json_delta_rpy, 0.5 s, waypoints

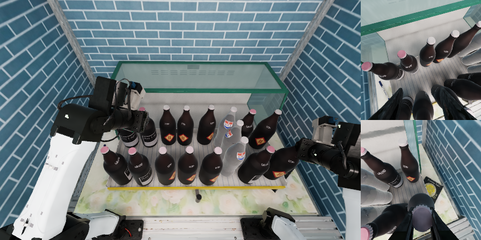R 213 -378 335, 69 -24 -69, -32 -95 1, 24. L 300 198 383, 66 -24 -72, -34 -94 0, 60. Camera -61 61 798, 65 -2 -76, -1 -100 1

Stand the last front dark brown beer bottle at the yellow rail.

{"right": {"position": {"x": 21.6, "y": -7.6, "z": 2.5}, "rotation": {"roll": -1.0, "pitch": -3.4, "yaw": 0.0}, "grip": 0.00}, "left": {"position": {"x": -0.1, "y": 0.1, "z": 0.1}, "rotation": {"roll": 0.1, "pitch": -0.1, "yaw": 0.0}}}
